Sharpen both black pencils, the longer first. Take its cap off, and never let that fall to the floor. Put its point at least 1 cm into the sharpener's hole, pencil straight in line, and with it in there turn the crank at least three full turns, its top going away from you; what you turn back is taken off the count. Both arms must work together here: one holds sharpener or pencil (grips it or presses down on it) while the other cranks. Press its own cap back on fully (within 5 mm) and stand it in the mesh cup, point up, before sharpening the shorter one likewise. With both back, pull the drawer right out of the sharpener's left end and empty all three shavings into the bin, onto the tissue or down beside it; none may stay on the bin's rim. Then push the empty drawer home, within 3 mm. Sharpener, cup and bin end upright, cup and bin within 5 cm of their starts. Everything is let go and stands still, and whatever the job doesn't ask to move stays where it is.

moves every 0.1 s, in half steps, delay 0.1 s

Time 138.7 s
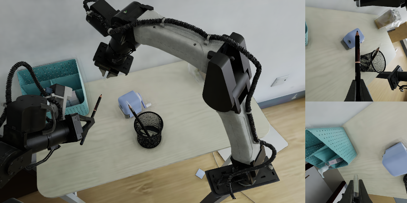C558 R467647364459591507589542482009 L461648324554559559580443484006

R502504498 L500496502
L502496502
L502494502
L502494502
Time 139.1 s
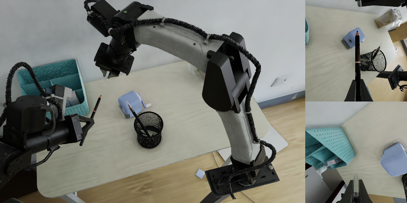C558 R467648364459591507589541482009 L461649323554560559581443484006

L502494502
L502494502
L502494502
L502494502
R517506496501494496500 L500506502500506508495
R535512491502486492500 L496516501499512516495
R576526481504468482500 L488540508496526536495
R612532473507454477500 L483558515497538554495
R639526470511440476500 L475572521498550569495
